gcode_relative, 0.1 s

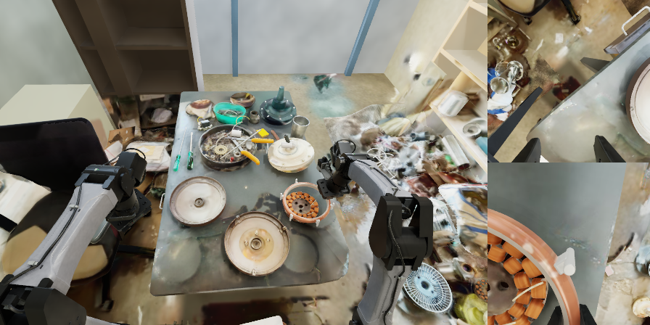R 436 -324 71, 20 1 -98, 17 -98 2, 13. L 297 313 186, 14 20 -97, 77 -63 -1, 44. Camera -43 16 825, 65 -4 -76, -4 -100 2

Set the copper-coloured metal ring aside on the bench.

T1 G91 G1 X-3.4 Y8.0 Z1.9 A0.0 B0.0 C0.0 S0.0
T2 G91 G1 X0.0 Y0.0 Z0.0 A0.0 B0.0 C0.0 S44.8
